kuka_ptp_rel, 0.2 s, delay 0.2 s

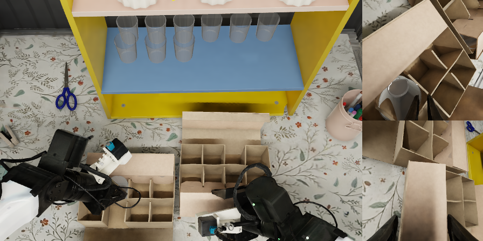R joints 39 57 23 -11 -12 -56, 188 -91 83, 37 61 -70, 87 3 49, 64. L joints -22 77 42 -35 30 13, 221 128 83, 10 -58 -81, -67 -64 38, 10. Camera 2 -8 869, 46 0 -89, -1 -100 0

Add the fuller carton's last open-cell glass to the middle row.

R: PTP_REL {A1 0.06, A2 0.39, A3 4.20, A4 -8.78, A5 -3.00, A6 3.04}
R: GRIP(63.8)
L: PTP_REL {A1 0.38, A2 -0.20, A3 -0.84, A4 0.35, A5 0.08, A6 0.38}
L: GRIP(9.0)
